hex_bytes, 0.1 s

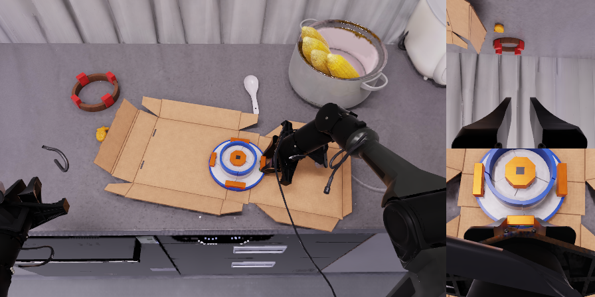R 114 677 373, -49 87 7, 12 -1 99, 37. L -348 509 230, -18 39 90, -98 0 -20, 20. Camera 711, 0 85 52, 100 0 0

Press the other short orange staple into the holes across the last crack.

7F67FA80280A7F6803FFF800800800800800800C6C
